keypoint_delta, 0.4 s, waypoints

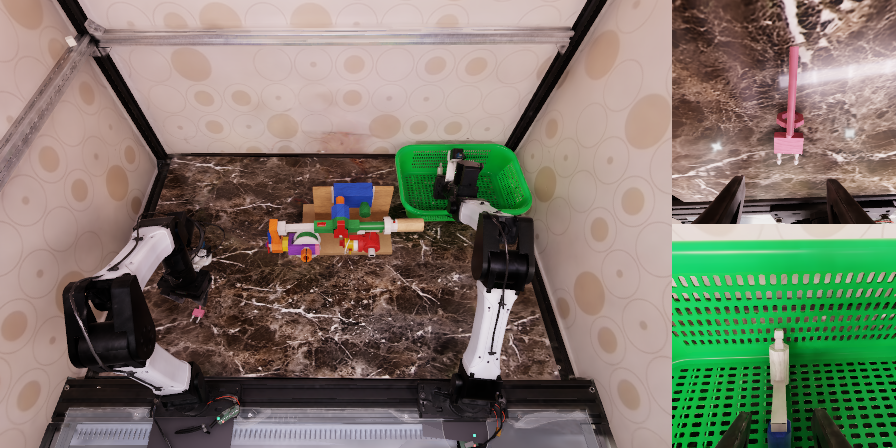R 340 864 701, 2 56 83, 100 1 -3, 38. L -357 848 309, -4 97 -24, 98 0 -18, 52. Camera 912, 0 85 53, 100 0 0

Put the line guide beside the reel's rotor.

R500500500496500500505500500 L504526497504503504487500507
